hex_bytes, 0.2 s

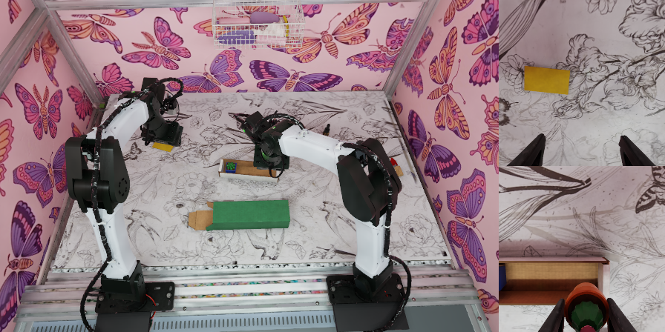R 67 797 525, 5 94 35, 99 -1 -11, 35. L -262 780 603, 6 97 26, 98 0 -22, 67. Camera 877, 0 84 54, 100 0 0

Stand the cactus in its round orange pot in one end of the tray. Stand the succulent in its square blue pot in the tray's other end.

803800801800800800BAB8096E781F7FE82F83A2FA
